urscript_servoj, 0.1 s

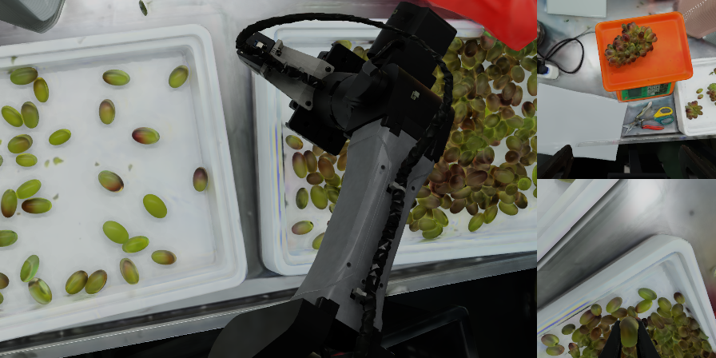R joints -34 144 126 -64 0 -92, 430 -500 95, 12 -8 -99, 84 -52 15, 15. L joints 13 78 99 -84 7 11, 275 254 385, 47 -1 -88, 0 -100 2, 93. Camera 377 -51 1054, -4 -38 -92, -4 -92 39
servoj([-0.5865, 2.5051, 2.1922, -1.1126, 0.0011, -1.6103]) # right
rq_move(214) # right
servoj([0.2308, 1.3528, 1.7272, -1.4730, 0.1178, 0.1914]) # left
rq_move(0) # left

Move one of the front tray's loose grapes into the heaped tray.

servoj([-0.6329, 2.6350, 2.3082, -1.1471, 0.0063, -1.5952]) # right
rq_move(215) # right
